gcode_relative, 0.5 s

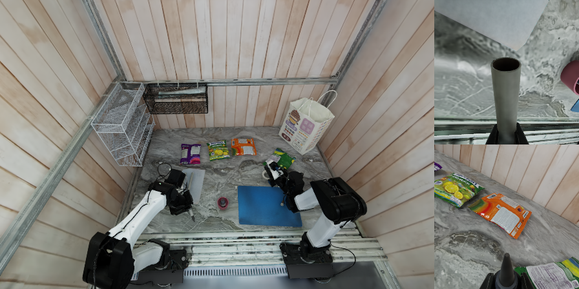R 384 -210 108, 90 38 -21, 43 -85 30, 24. L 190 196 97, 7 -30 -95, 33 -89 31, 13. Camera -117 61 905, 64 -1 -76, -3 -100 -2

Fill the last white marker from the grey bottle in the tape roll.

T1 G91 G1 X-3.8 Y18.2 Z31.5 A-12.2 B-12.4 C10.8 S0.0
T2 G91 G1 X22.1 Y-46.1 Z31.0 A-5.1 B-13.0 C-13.7 S0.0
